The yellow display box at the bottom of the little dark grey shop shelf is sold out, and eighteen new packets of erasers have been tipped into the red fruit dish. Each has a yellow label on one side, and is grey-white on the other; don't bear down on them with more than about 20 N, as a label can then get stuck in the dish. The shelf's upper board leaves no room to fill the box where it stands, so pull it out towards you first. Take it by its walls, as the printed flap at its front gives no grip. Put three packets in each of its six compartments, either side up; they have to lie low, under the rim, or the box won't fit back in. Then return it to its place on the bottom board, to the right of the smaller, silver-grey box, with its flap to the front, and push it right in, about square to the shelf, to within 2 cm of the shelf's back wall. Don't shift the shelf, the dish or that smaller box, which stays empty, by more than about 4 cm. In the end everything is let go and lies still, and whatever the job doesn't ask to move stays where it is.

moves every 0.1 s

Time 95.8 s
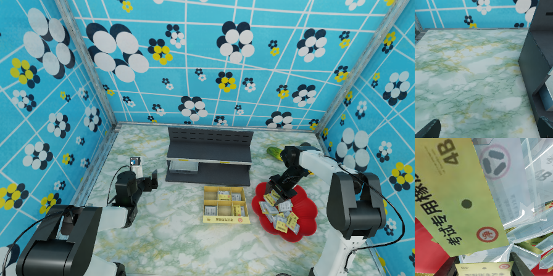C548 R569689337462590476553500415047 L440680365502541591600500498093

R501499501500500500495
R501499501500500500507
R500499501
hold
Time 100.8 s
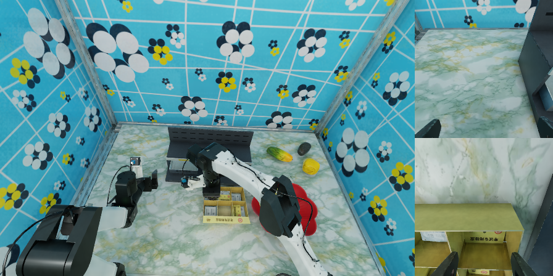C548 R511688343507600499502501600051 L440680365502541591600500498093

R500488500
R500479500
R508471499499499501500
R518466497497498502500
R540470492493496502500
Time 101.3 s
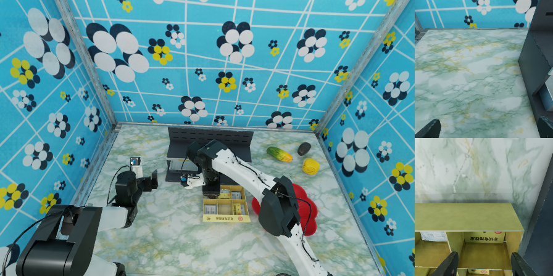C548 R512685343508600498501502600051 L440680365502541591600500498093

R557466490491493505500
R574463490489491508500
R579462492489489511500
R582471490489487511513
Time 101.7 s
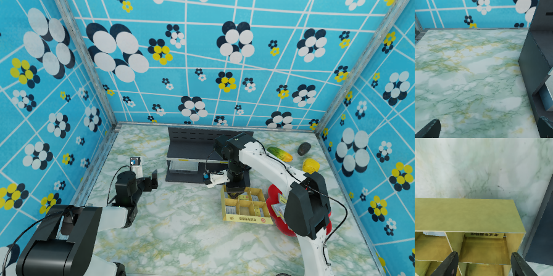C548 R534677341502599487497513599055 L440680365502541591600500498093

R581480486487484510513
R574487483486483510506
R566491482486483511500
R553494481488485511500
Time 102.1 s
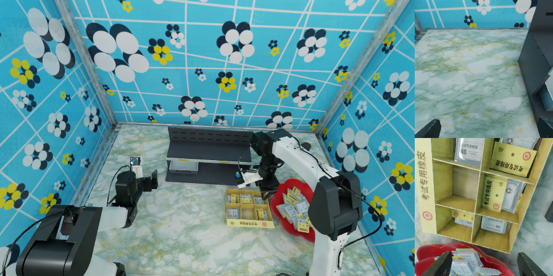C548 R560676338498597475486525596064 L440680365502541591600500498093

R544495481490486510500
R526497482493489509500
R514499483495491507500
R505496485497494506500
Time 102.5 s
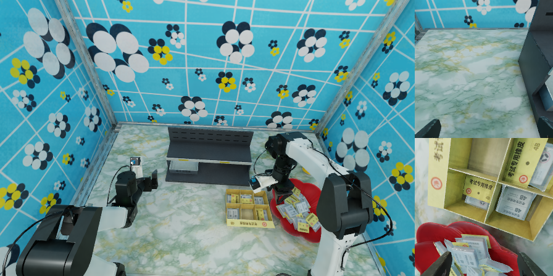C548 R570678335497594467476531592064 L440680365502541591600500498093

R501493490499497505500
R499491494500499505500
R499491495500500504500
R499491495500500504500
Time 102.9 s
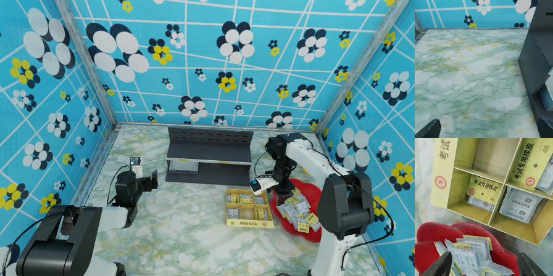C548 R570679334496594467474531591064 L440680365502541591600500498093

R499491495500500504500
R499492495500500503500
R500495495
R501498495
